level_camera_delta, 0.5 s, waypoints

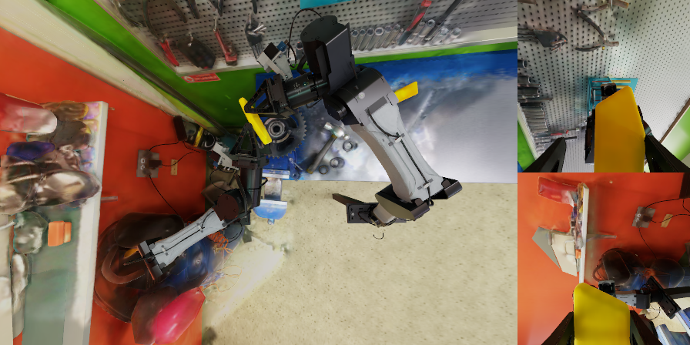R -95 418 162, -95 24 -19, 21 96 16, 48. L -100 440 123, 11 -22 97, -14 -97 -20, 74. Camera 826, -20 98 4, 98 20 0

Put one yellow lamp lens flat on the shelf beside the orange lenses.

R500500500500500500486 L501485502503501497499
